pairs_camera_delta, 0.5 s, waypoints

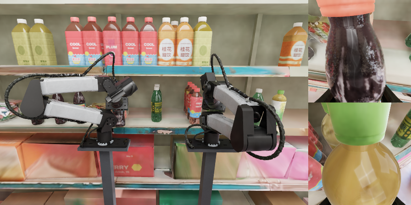R 318 31 859, 45 34 83, 85 12 -51, 63. L -186 23 866, -13 27 95, 99 -2 14, 61. Camera 391, 0 -96 -28

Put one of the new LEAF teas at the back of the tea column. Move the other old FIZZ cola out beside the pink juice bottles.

R: position x=-62 y=-23 z=-21 rotation rx=+5.2 ry=-8.5 rz=+3.7 grip=-41 | L: position x=-49 y=-56 z=+18 rotation rx=+8.5 ry=-3.1 rz=+2.4 grip=-41
